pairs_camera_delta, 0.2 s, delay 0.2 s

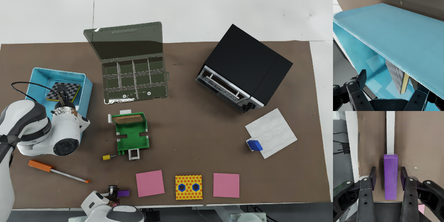R -223 377 815, -7 11 99, -7 -99 10, 44. L -453 -72 810, -42 -54 73, -11 83 55, 80. Camera 877, 1 -14 -99

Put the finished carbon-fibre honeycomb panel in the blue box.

R: position x=+1 y=-4 z=-33 rotation rx=-0.3 ry=-0.1 rz=+0.1 grip=+1 | L: position x=+0 y=+0 z=+0 grip=-1
